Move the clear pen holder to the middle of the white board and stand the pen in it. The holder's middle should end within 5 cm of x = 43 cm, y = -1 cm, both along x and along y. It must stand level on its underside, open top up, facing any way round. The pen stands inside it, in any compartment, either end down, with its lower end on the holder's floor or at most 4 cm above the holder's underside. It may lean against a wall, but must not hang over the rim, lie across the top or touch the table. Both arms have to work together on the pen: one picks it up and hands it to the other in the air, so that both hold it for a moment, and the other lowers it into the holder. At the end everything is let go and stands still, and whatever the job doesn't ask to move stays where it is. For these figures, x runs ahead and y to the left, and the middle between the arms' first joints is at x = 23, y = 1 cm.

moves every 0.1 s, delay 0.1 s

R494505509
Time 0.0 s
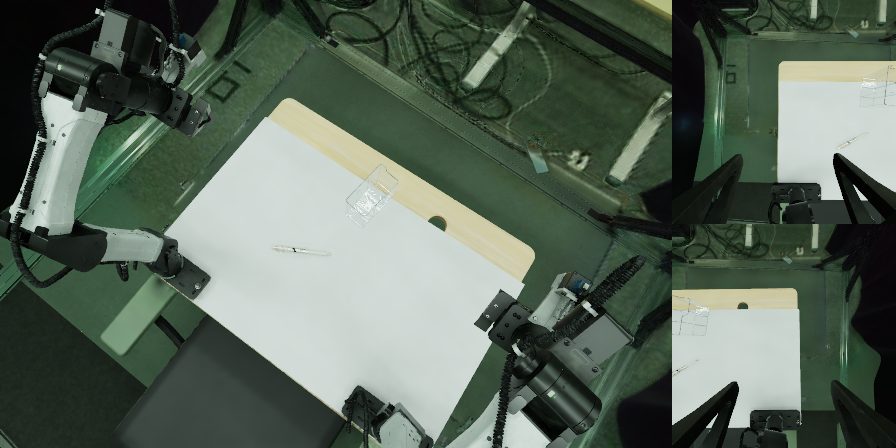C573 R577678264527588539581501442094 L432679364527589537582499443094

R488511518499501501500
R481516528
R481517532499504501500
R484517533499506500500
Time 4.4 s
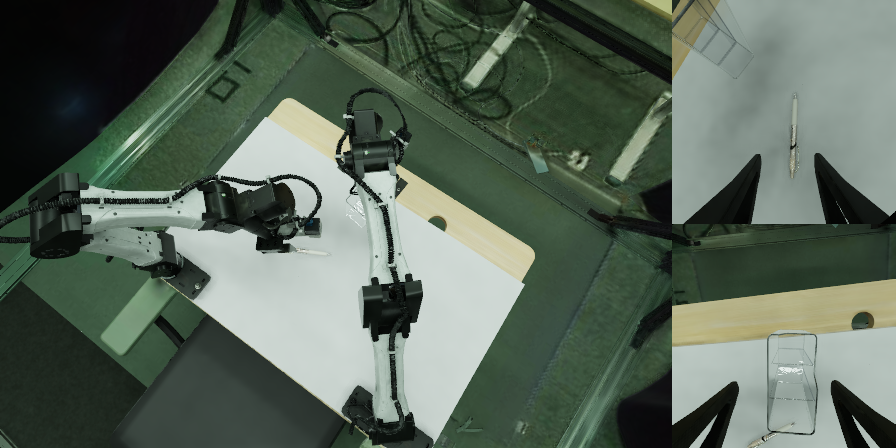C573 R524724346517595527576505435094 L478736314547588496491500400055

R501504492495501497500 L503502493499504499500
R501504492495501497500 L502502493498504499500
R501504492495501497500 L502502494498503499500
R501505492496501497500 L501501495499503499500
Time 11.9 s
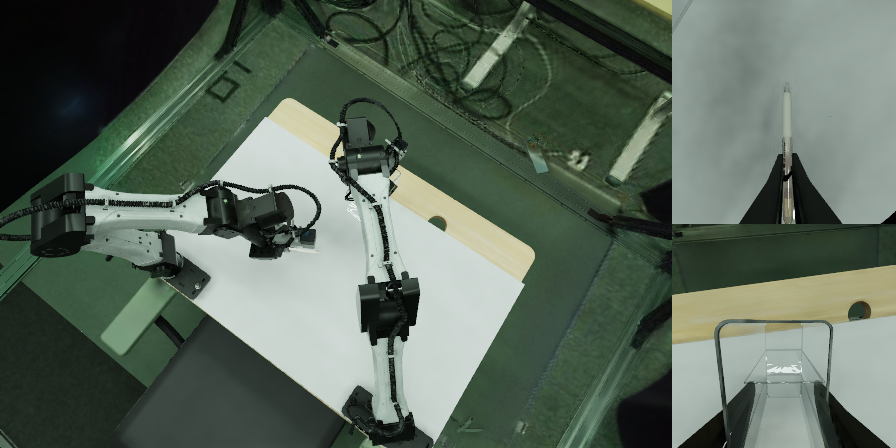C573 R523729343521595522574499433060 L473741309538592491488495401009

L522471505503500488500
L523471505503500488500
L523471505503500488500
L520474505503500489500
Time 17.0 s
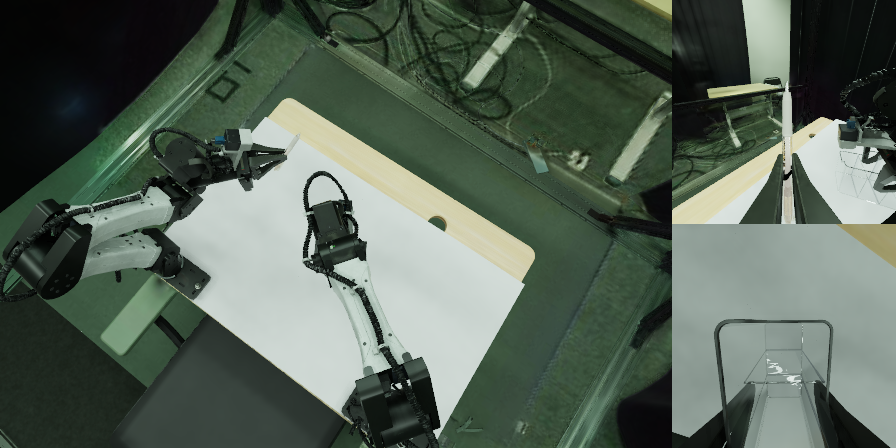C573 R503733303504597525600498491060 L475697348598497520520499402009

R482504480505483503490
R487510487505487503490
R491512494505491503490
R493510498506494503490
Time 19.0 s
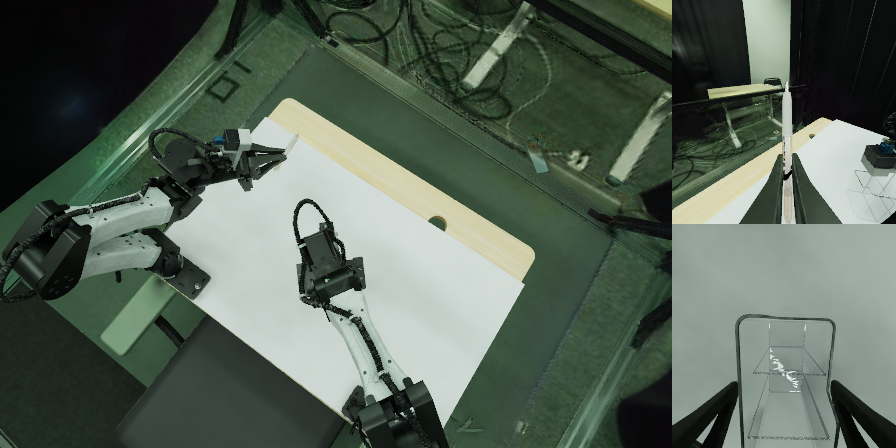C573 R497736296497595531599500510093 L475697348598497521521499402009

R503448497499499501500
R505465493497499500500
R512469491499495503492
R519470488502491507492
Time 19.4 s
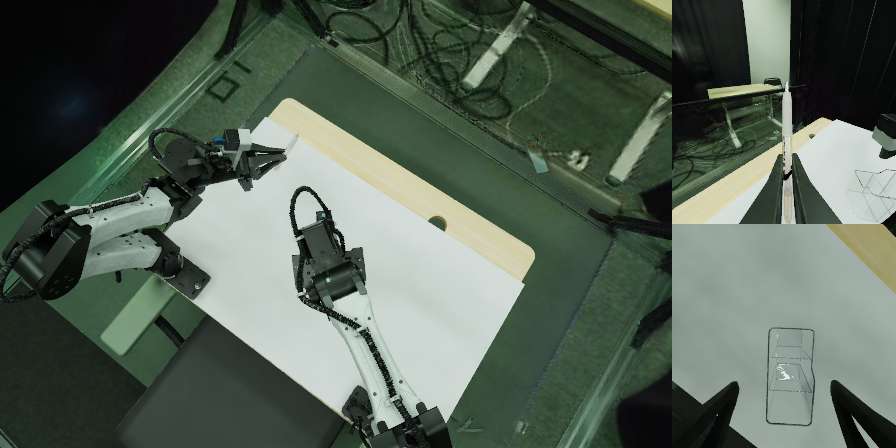C573 R496722297493593535599502513092 L475697348598497521521499402009

R518474491502492507495
R518472491505490509492 L506502490500503500500
R516477490504486510492 L512504480500505500500
R517478489505485511488 L518505469500508500500
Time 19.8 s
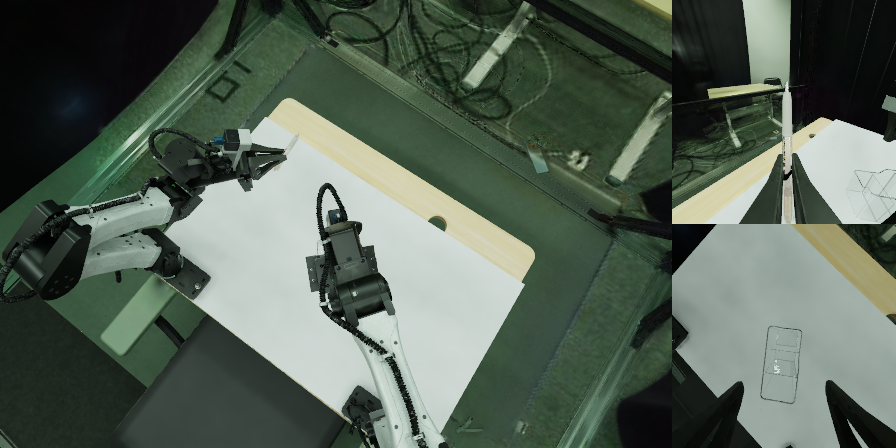C573 R501711296483589542597509521081 L475697347598497519519499402009

R516476490506485511492 L523503463500509499500
R509479489505484510495 L521501467501508499500
R507481490504484510492 L521500468501507498500
R508479491504485511492 L522501469501506498500
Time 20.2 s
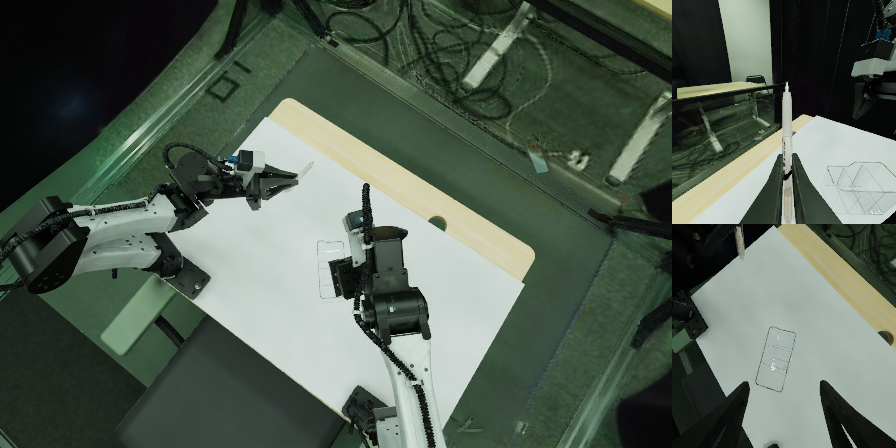C573 R508703295469583547593516533070 L482699334600498506506498400009

R508475492506485512495 L523503469501506499500
R507469493508485512492 L523503470501506498500
R506464494510484513492 L523501470502506498500
R505464494509485513495 L523498471502506497500
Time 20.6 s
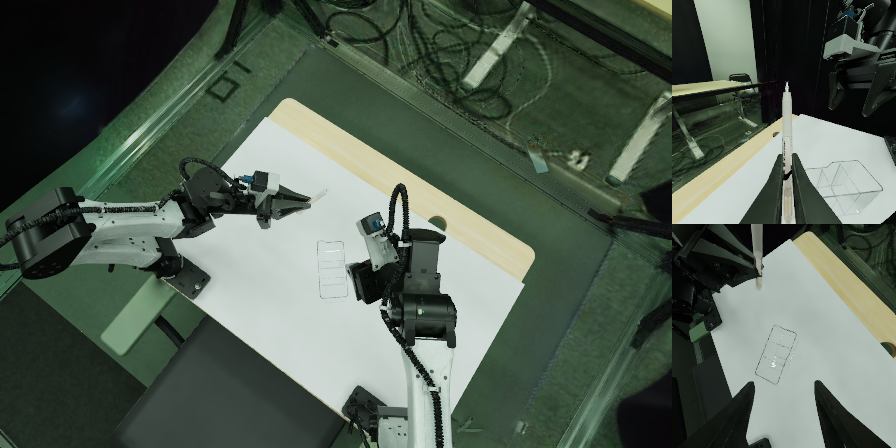C573 R513698293457577547587522544059 L489702322600500494494496400009

R506464493509485513492 L524495469503506496500
R505467492508484514492 L526491470503506494500
R504472493506485514495 L527488472503506493500
R501482494503488512500 L521484483503503493500
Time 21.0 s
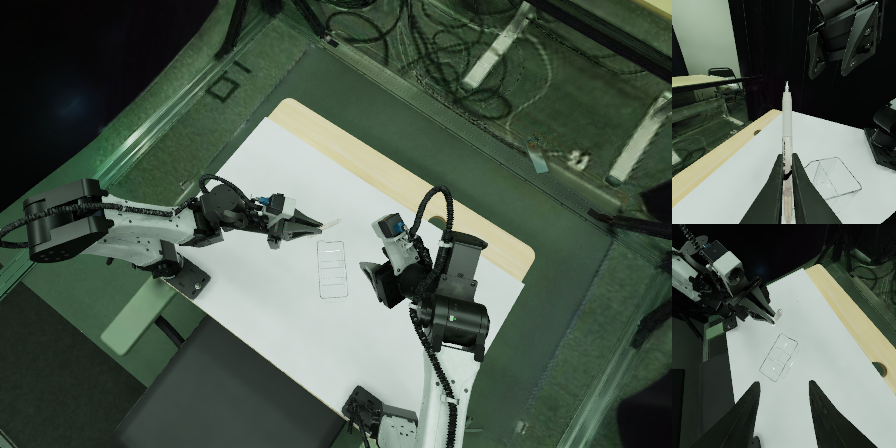C573 R517687292445566551579523556049 L494707310598503483483495402009

R496490495500491509500 L518482486503502492500
R495494496498494507500 L517483487503501492500
R497495499497497506500 L518486485503502493500
R498497500497498506500 L517487488503502494500
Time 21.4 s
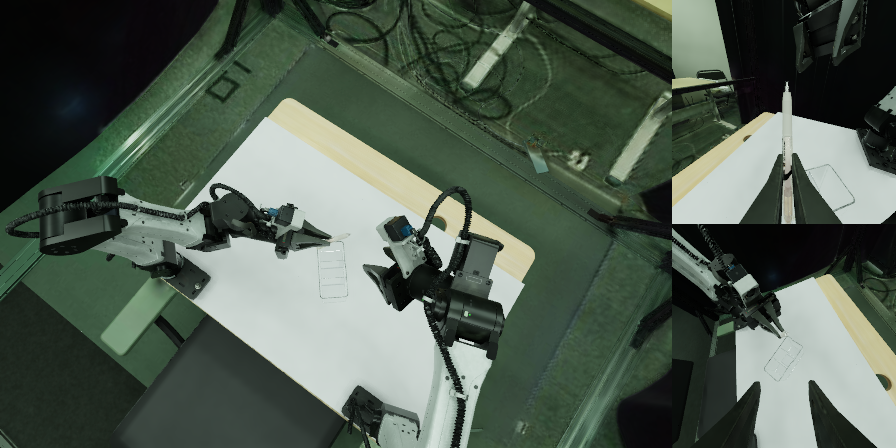C573 R517684291438562548573524564049 L498706304597502478478495403009

R499498501497499506500 L515485491503501494500
R499498501497500506500 L514485492502501494500
R500498501497500504500 L513488492502501494500
R500498500498500503500 L512489492502501495500
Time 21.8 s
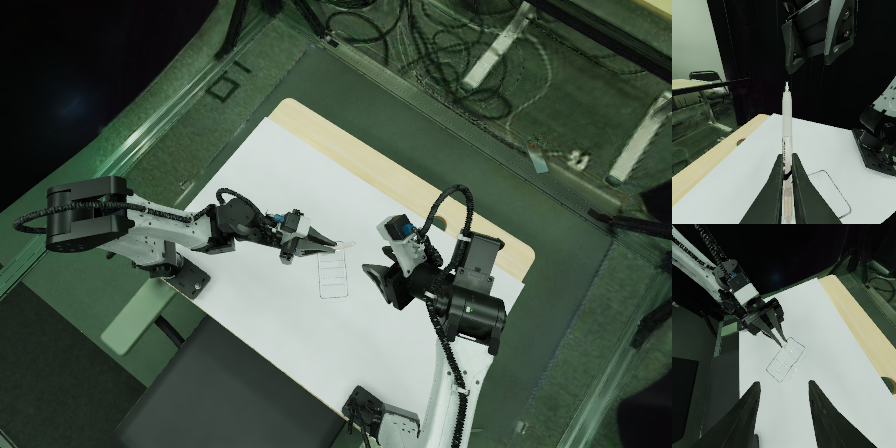C573 R517684291436561547572527564049 L501706301597501475475496403009

L512489492502501495500
L512487493502500494500
L511488496502500494500
L510489498502499495500
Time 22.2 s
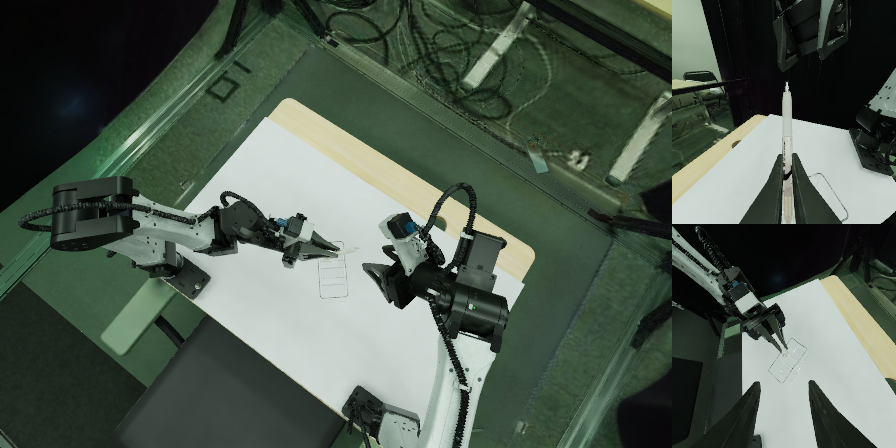C573 R517683291434560546571529564049 L502706298596501473473496404009

L509487499502499495500
L508487499502499494500
L508487499502499495500
L508488499502499495500
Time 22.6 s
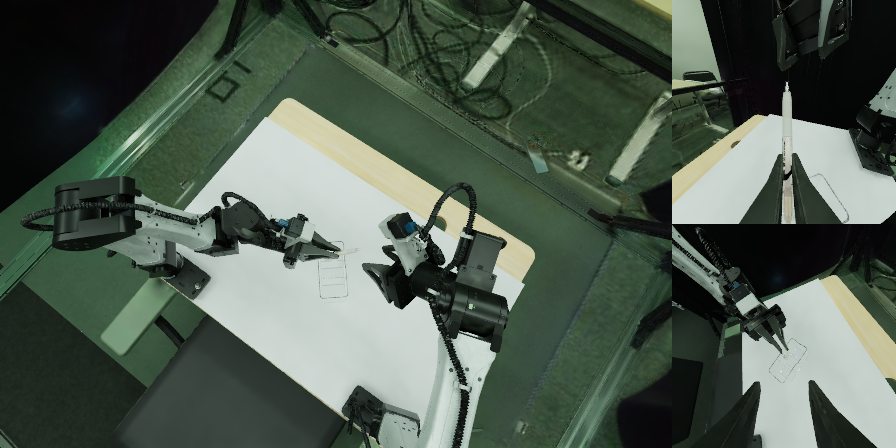C573 R517683291434560546571529564049 L502706298596501472473496404009

L507490499502499496500
L504494500501499497500
L501498500
hold
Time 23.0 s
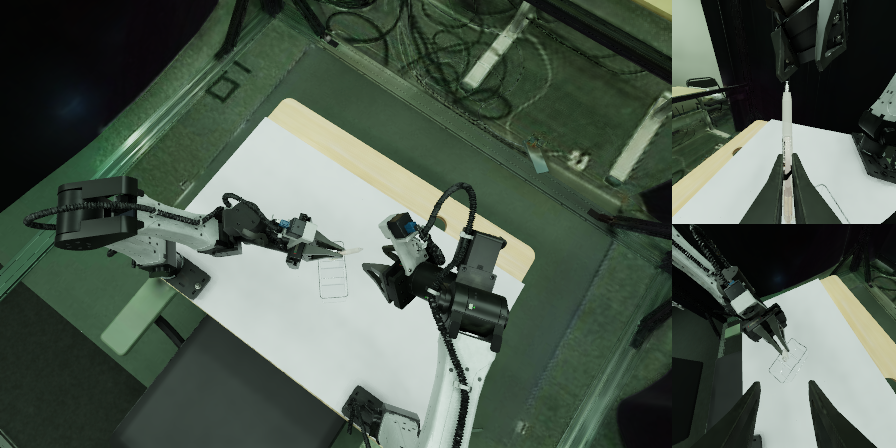C573 R517683291434560546571529564049 L504704298596498473473499404009

hold
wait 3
R496504503
R492508506
R485515511
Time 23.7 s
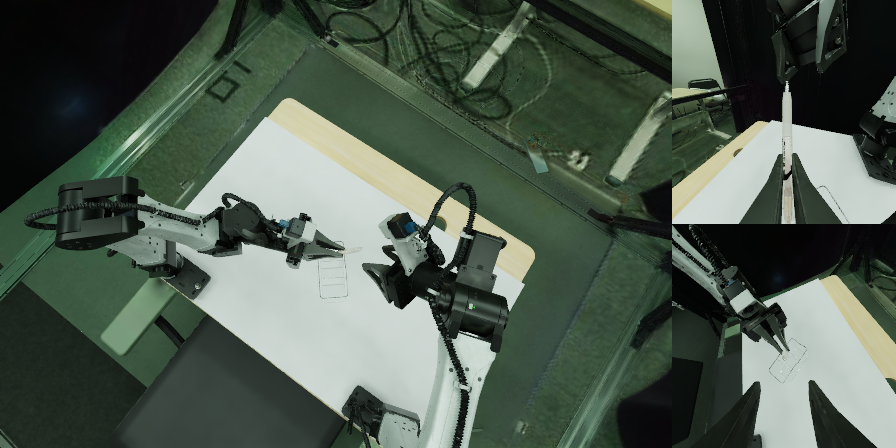C573 R517683291434560546571529564049 L504703298596497474474499404009

R479521516
R479522518
R483518520502503498500
R488514520503504498500
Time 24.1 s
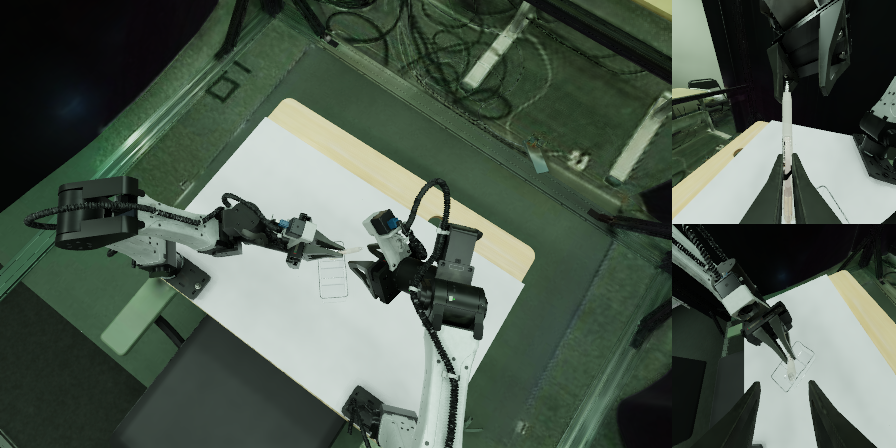C573 R510689294432560542569532565049 L504703298596497474474499404009

R490512518503504498500
R493510515502504498500
R494509513502504498500
R497507510501504498500
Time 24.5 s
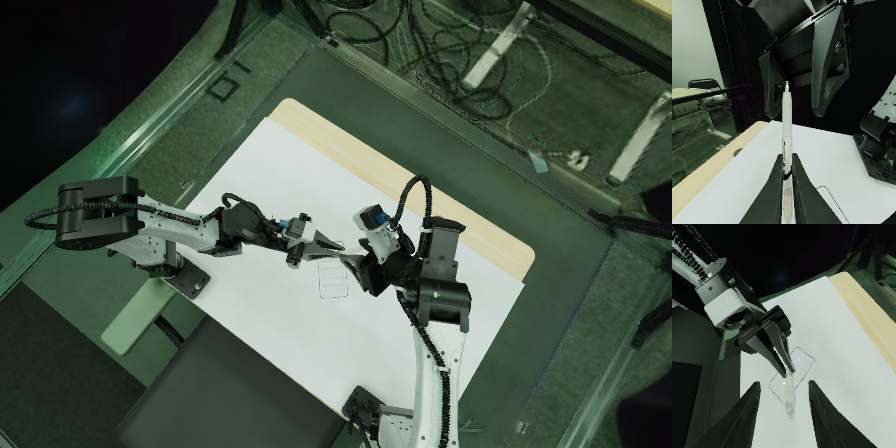C573 R507692297433559544570531565049 L504703298596497474474499404009

R498507508501503498500
R499506506501503498460
R499506505501502498460
R499506505501502498477
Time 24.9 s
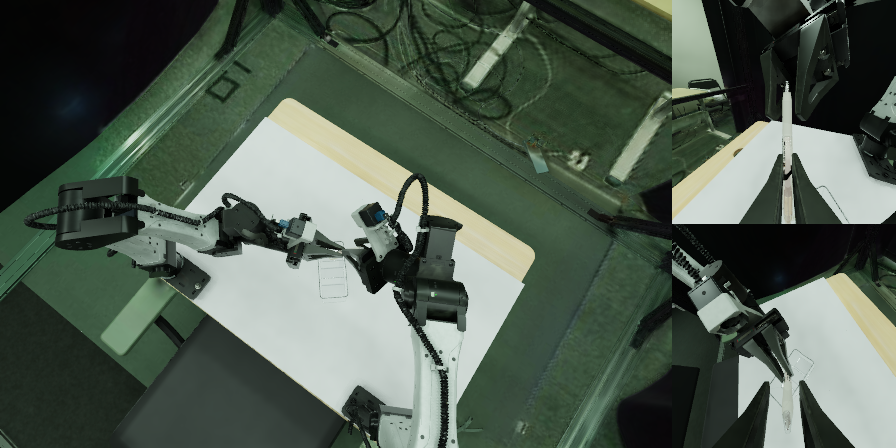C573 R507692298434560545571530564020 L504703298596497473473499404009

R497505503
R497504503
R497503502
R497500501 L500497500
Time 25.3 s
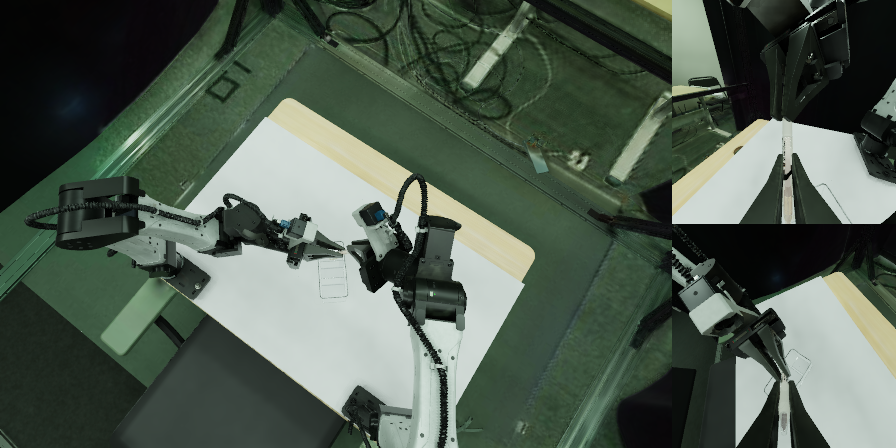C573 R507694299435560546572530562009 L504704298597499474474498403009

R497499501 L500496500
R498498501 L500495500
R498498500 L500495500
R497498500 L500495499
R498498500 L500495499
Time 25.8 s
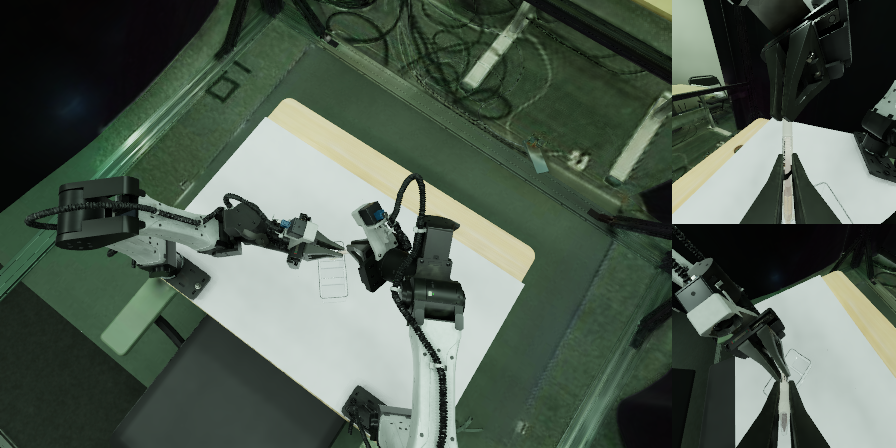C573 R507694299436561547573530562009 L504705298597499474474498403009

R498498500 L500495499500500498534
R498498500 L500495499500500498534
L500496499500501499520
R504498500
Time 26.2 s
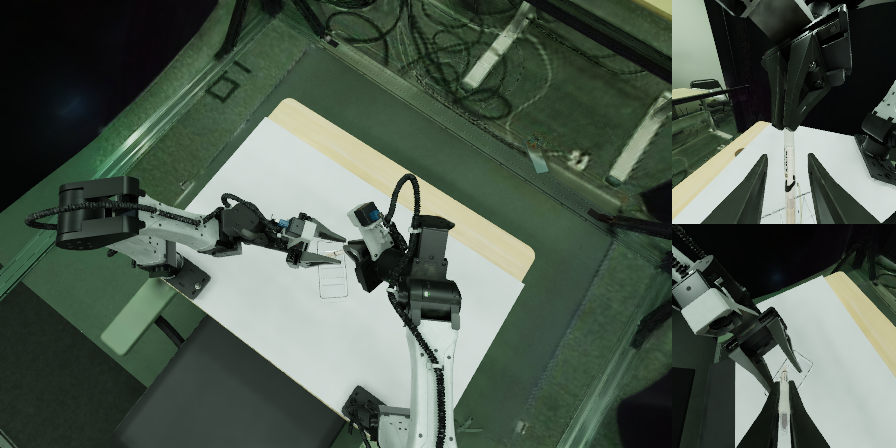C573 R505694299435561546572529563009 L504703298597496474474499403042

R504498500 L501503499
R503498500 L501504500
R502498499 L490505503
R502498499 L479506506
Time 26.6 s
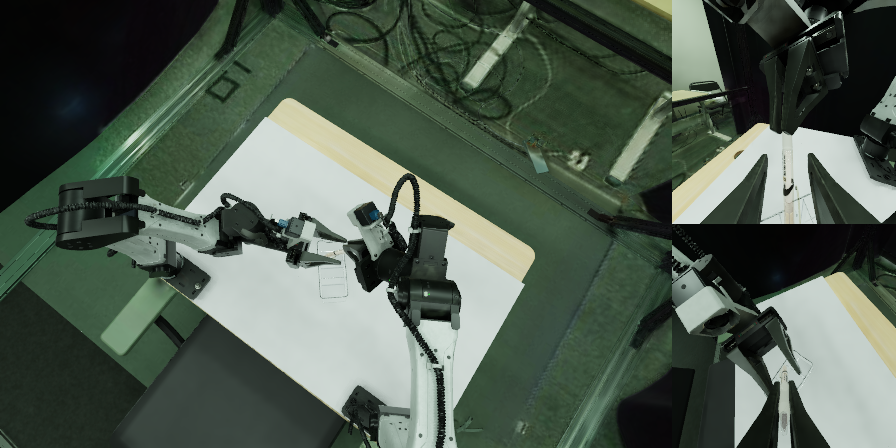C573 R505694299435561546572529563009 L504702298596495474473500404042

R502498499 L470503516500498504500
R501498499 L465503526500496506500
L470505527500496508500
R498498498499499497500 L476508528499496511500
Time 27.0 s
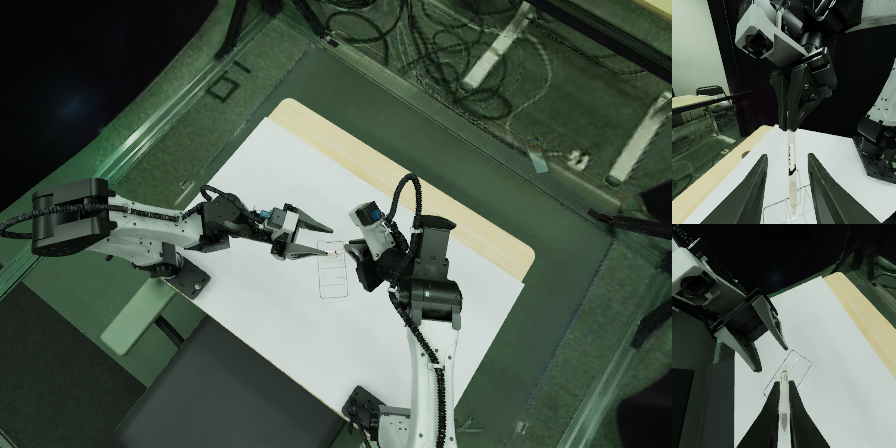C573 R506694299435561546572529563009 L496696303597492476476502403042

R496498497499500495500 L481512530499495515500
R496498496499500493500 L485513530498495515500
R494497496499500490500 L488507529499495514500
R493495495499500489500 L490504526499496512500
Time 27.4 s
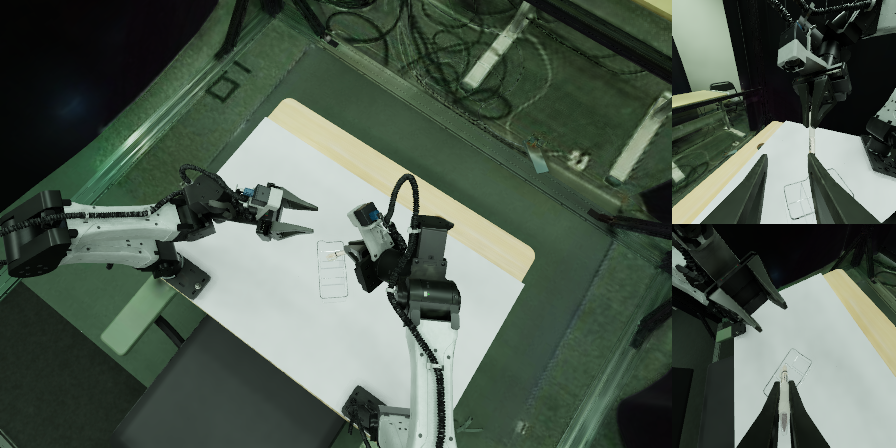C573 R505695299437563546573528562009 L490693313598497482482501402042

R494493496499501488500 L490504524499497511500
R497494496499501489500 L491505520499497510500
R499495496499502490500 L493507515499498509500
R497497495498502488500 L495508508499499507500
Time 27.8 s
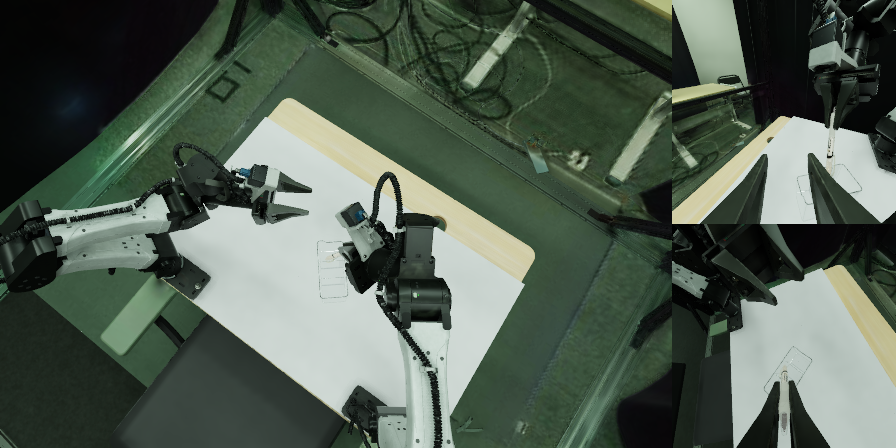C573 R503694298442568544574522563009 L488691321599503487487499401042

R495497494497502486500 L496509505500500506500
R494495494498502485500 L497508503500500504500
R496496494497504485500 L497505503500499503500
R498499494496504484500 L497503503
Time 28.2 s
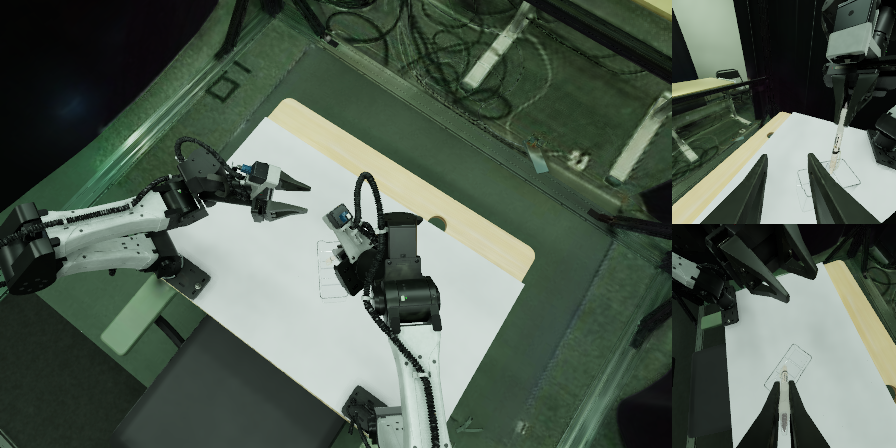C573 R500693297449574543575514564009 L487692321599507486486498401042

R498500495496505484500 L498503503
R500501497496505487500 L498502503
R503505499496505490500 L499501502
R505506501496504493500
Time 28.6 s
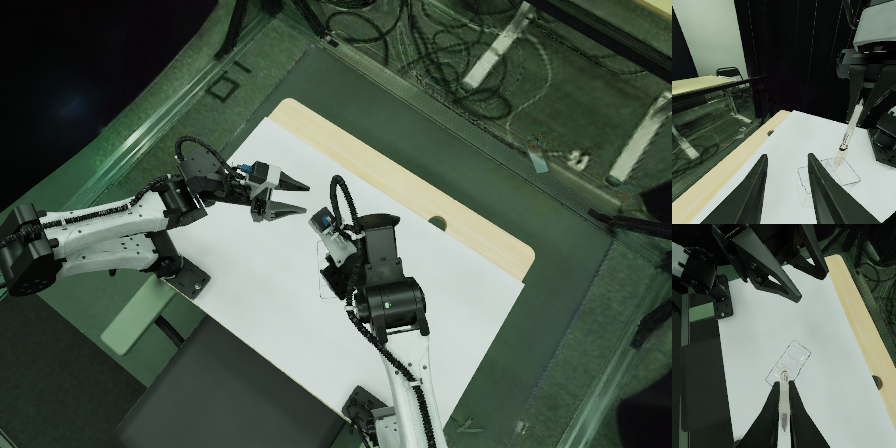C573 R498691295458580543577506564009 L487693322599509487487498401042

R504506502497503495500
R502504502498503496500
R502503503498502496500
R501502502498502497500
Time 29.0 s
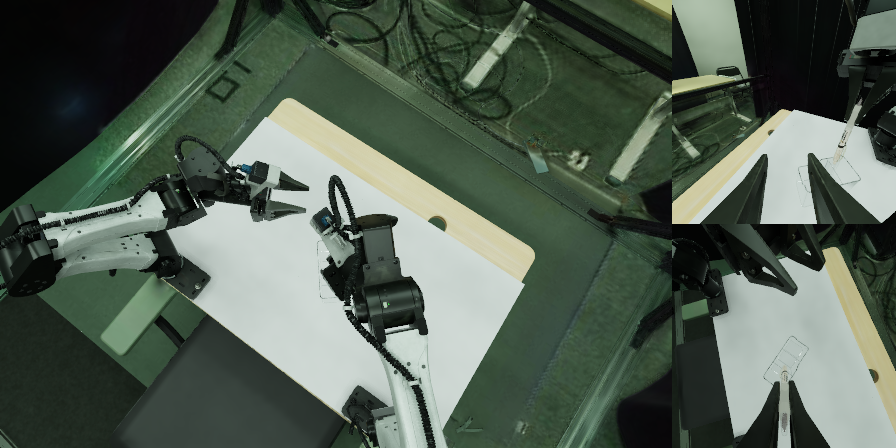C573 R499692294461582543578505562009 L487693322599509487487498401042

R501501502
hold
hold
hold
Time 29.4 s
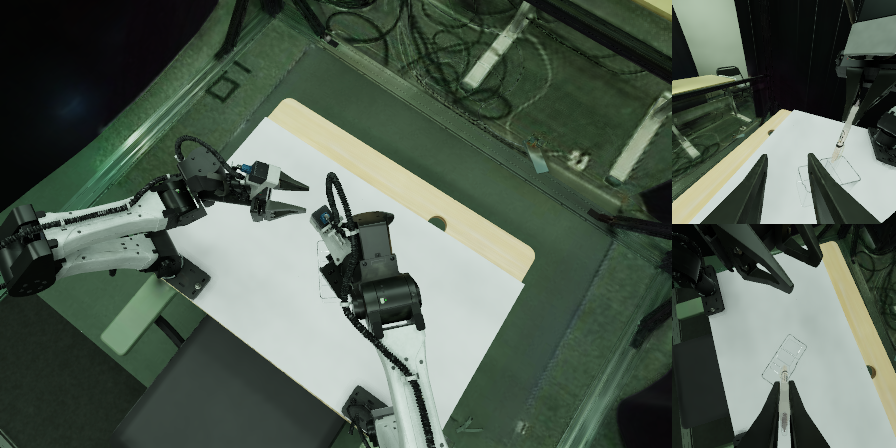C573 R499693295464583542579504561009 L487693322599509487487498401042

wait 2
R498505500502500501500
R497510500503500501500
R496519501504500501500
R496524501506500501500
R497524503508500501500
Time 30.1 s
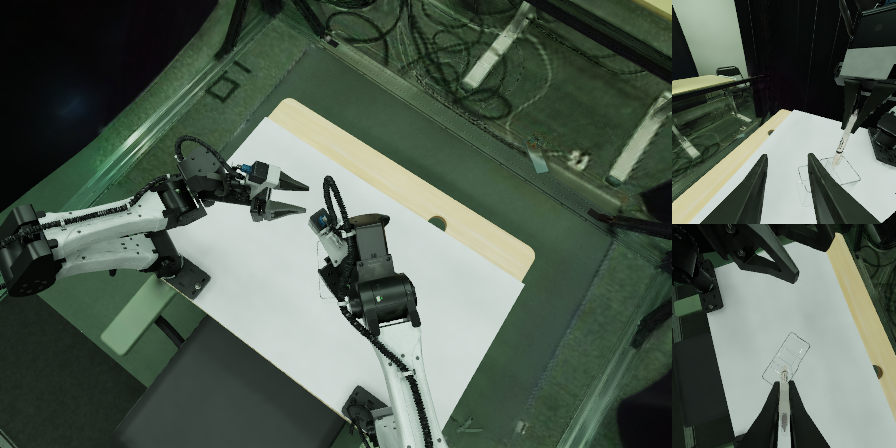C573 R498698294464585540579505561009 L487693322599509487487498401042

R498521506508501501500
R498521508508501502500
R498523509508501502500
R498524508508500502500
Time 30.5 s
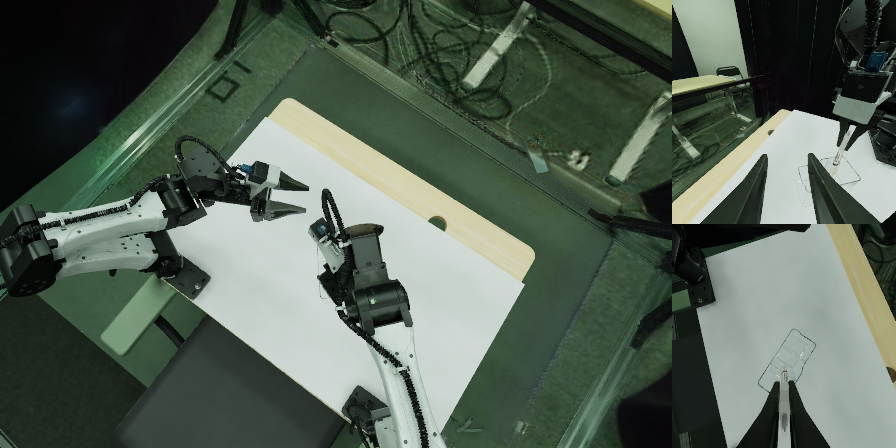C573 R498709294465585540579505561009 L487693322599509487487498401042

R498520508508500502500
R498514508508500502500
R498507508508500502500
R498506507507500501500
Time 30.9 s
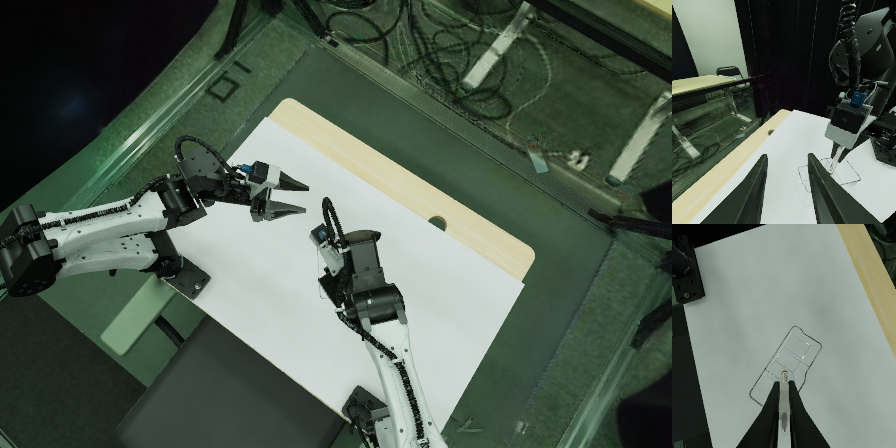C573 R497717294464584541579504561009 L487693322599509487487498401042

R498507505506500501500
R498509503505500501500
R499510502504500501500
R500509503504500501500
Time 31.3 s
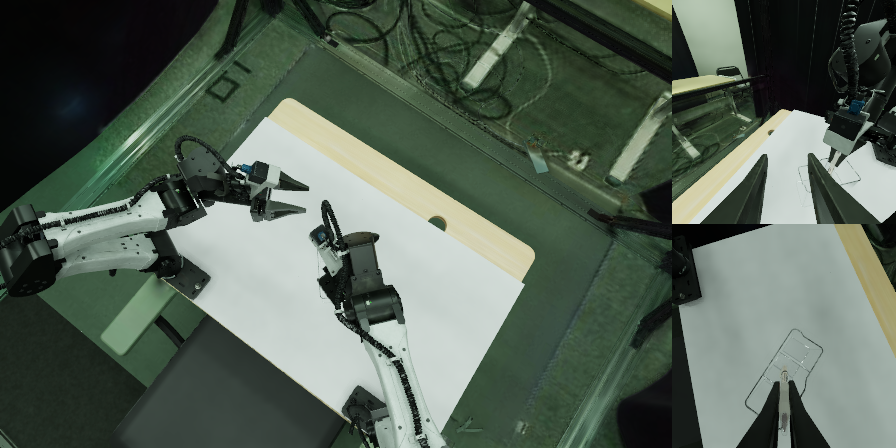C573 R497719295464583543579503561009 L487693322599509487487498401042

R500509503504500501500
R499511503504500501500
R500509502503500501500
R500507502
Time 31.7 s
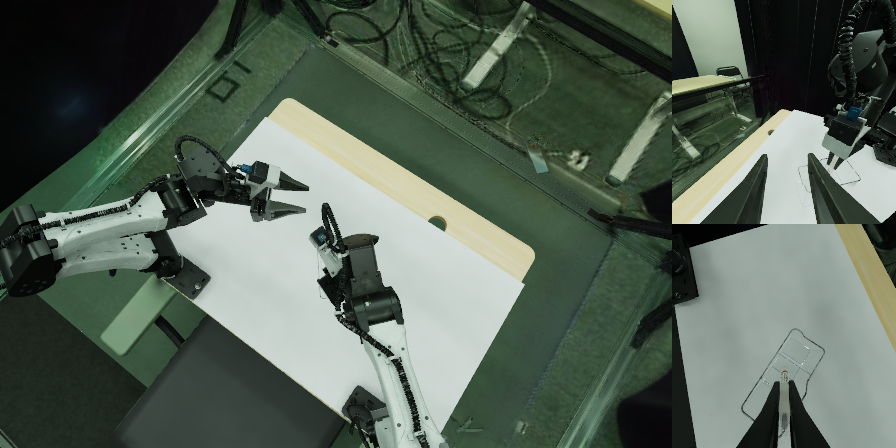C573 R497721295464582544579503561009 L487693322599509487487498401042

R500504502
R500504501
R500505501
R500505501
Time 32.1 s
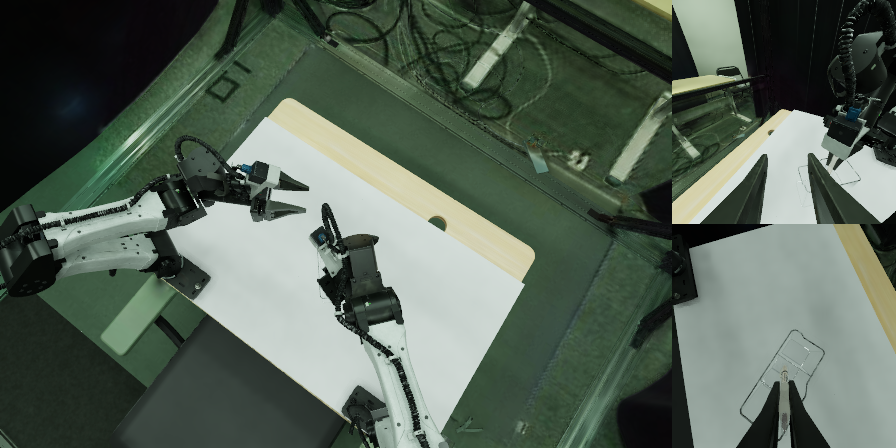C573 R497722296464582545579502561009 L487693322599509487487498401042

R500504500
hold
hold
R500497501
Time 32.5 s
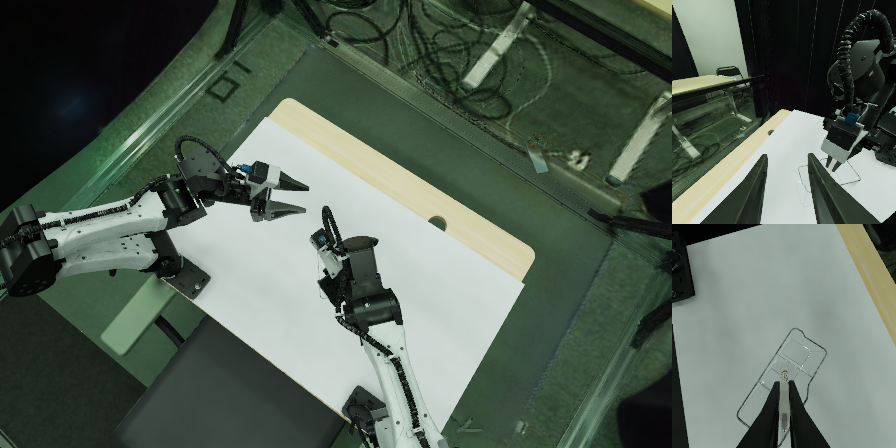C573 R497723296464582545579502561009 L487693322599509487487498401042

R500498500
hold
hold
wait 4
R500498500500500500528
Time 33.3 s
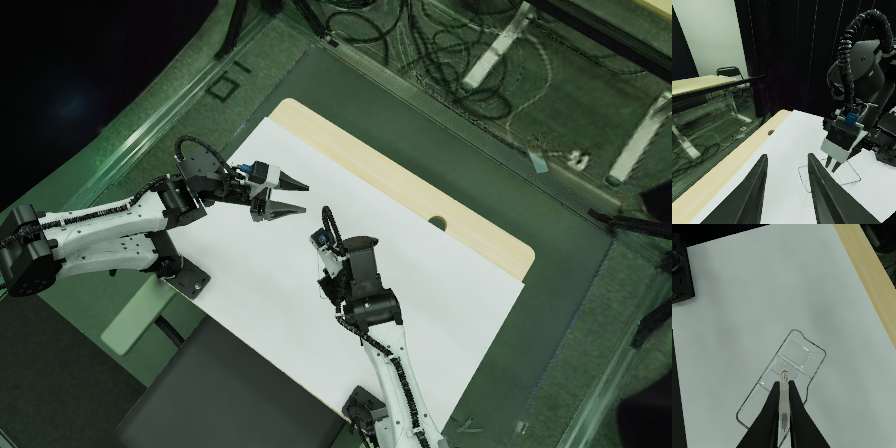C573 R497723296463581546579502561009 L487693322599509487487498401042

R500499500500500500528
R500499500500500500518
hold
hold
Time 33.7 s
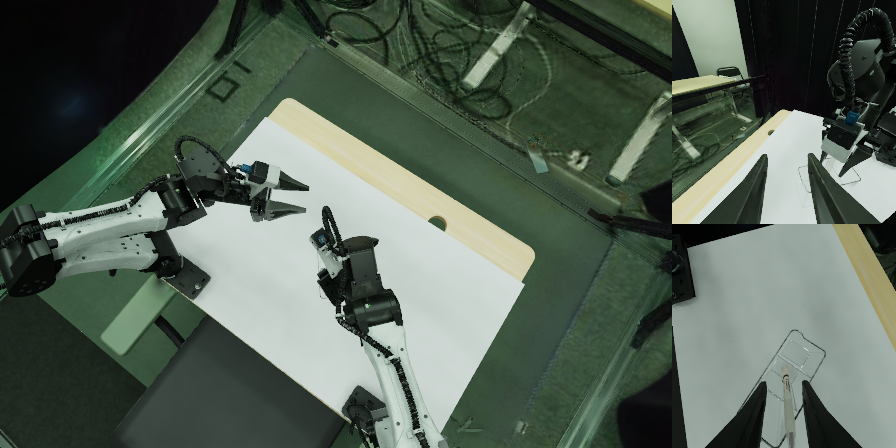C573 R497723296463581546579502561036 L487693322599509487487498401042

hold
R503476495
R507452491
R515435481503500502500
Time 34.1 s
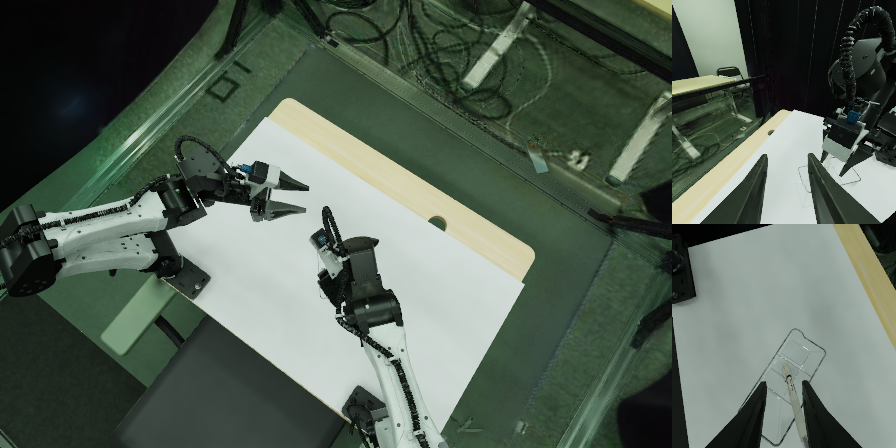C573 R497721295463581545579502561036 L487693322599509487487498401042

R523430471505500503500
R530443456502499504500
R529450451500496504500
R516470463498495503500
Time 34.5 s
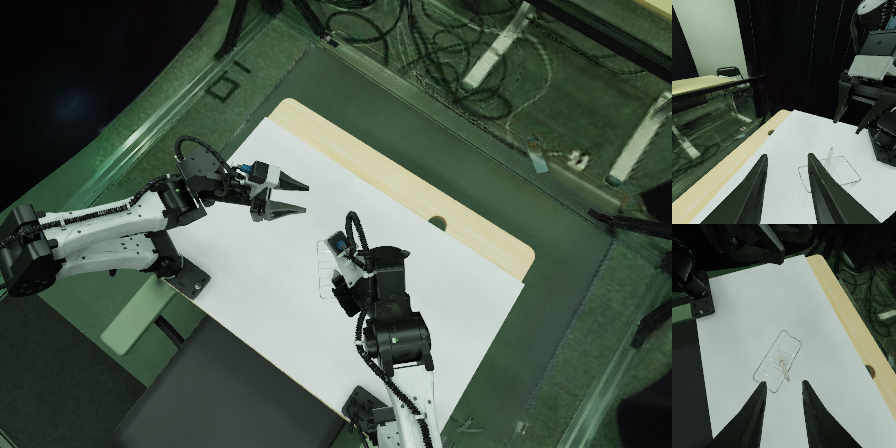C573 R505698289463574556582498557036 L487693322599509487487498401042

R503487476496493502500
R495502486495493501500
R495504492495494501500
R495501496497495501500
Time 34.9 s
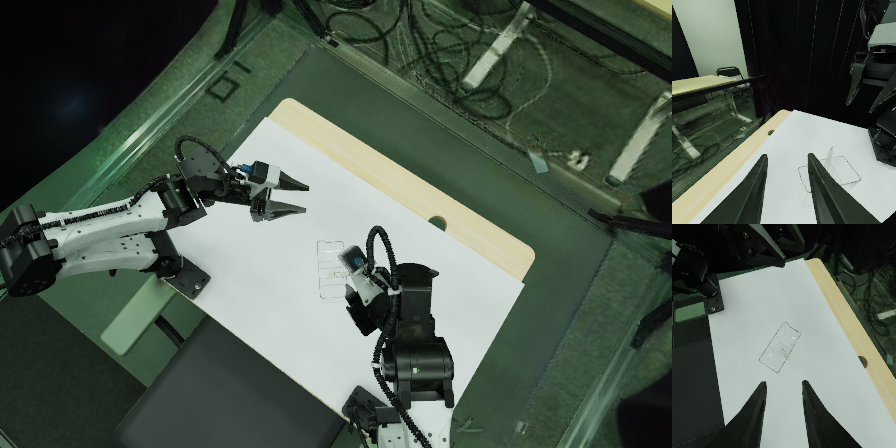C573 R509692282461574555581500558036 L487693322599509487487498401042

R496500497498496501500
R497499500498497500500
hold
hold
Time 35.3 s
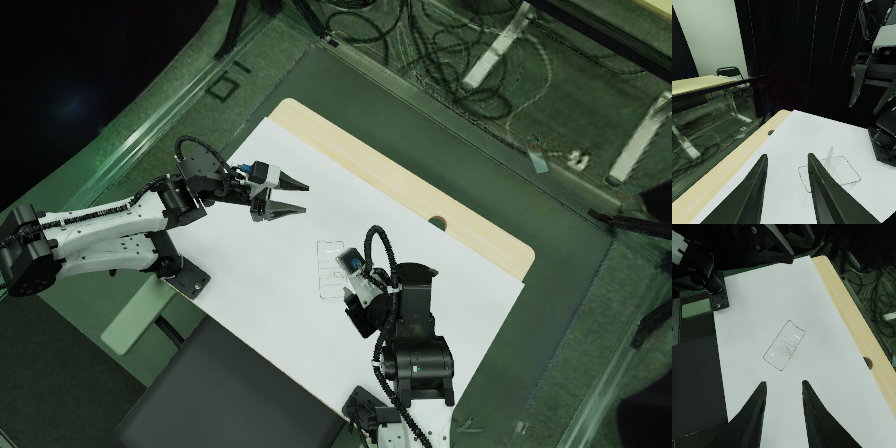C573 R508692281459575552579502561036 L487693322599509487487498401042

hold
hold
hold
hold
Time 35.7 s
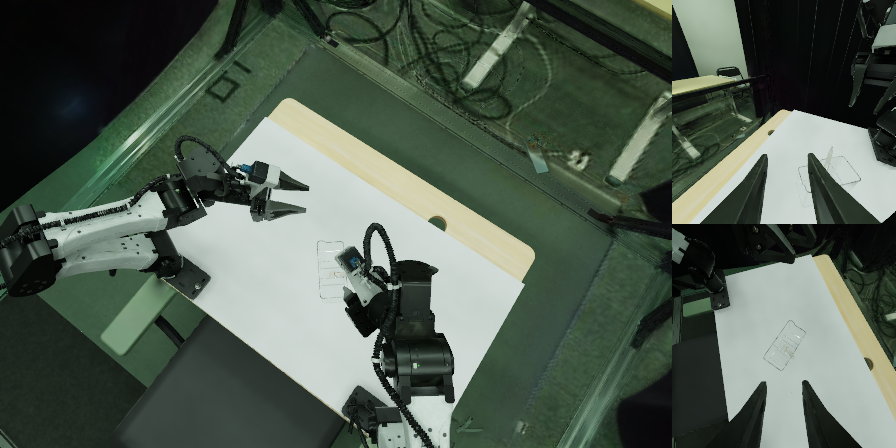C573 R508692281458575551579502561036 L487693322599509487487498401042

hold
hold
hold
hold
